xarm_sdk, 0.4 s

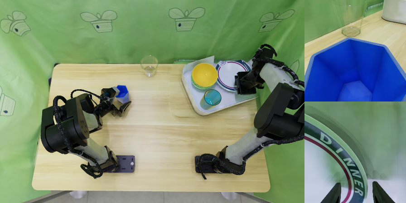R 343 -353 33, 7 0 -100, -100 -5 -7, 42. L 303 198 35, 66 -67 -34, -71 -70 1, 94. Camera 21 44 830, 31 1 -95, 1 -100 -1
right.set_servo_cartesian([343.1, -353.1, 33.1, -175.7, 0.0, -87.2])
right.set_gripper_position(381)
left.set_servo_cartesian([302.9, 198.0, 35.3, 179.0, -70.1, -44.4])
left.set_gripper_position(847)

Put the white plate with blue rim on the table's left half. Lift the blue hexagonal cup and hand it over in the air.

right.set_servo_cartesian([341.3, -350.8, 24.0, -175.0, 0.2, -86.3])
right.set_gripper_position(372)
left.set_servo_cartesian([305.0, 197.1, 30.6, 178.3, -69.5, -43.7])
